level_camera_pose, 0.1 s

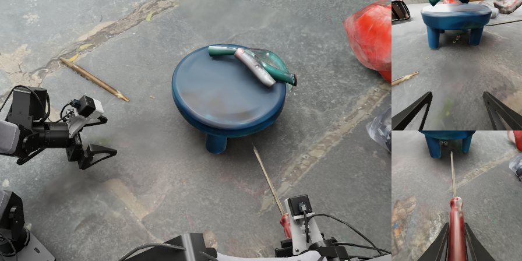R 183 754 278, -4 72 69, 98 -11 16, 26. L -206 808 550, 83 46 30, 34 0 -94, 92. Camera 856, 0 82 57, 100 0 0
R546689320496572569598489516026 L448702387583546530534500406092

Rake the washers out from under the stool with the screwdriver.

R534692313492574567599499512000
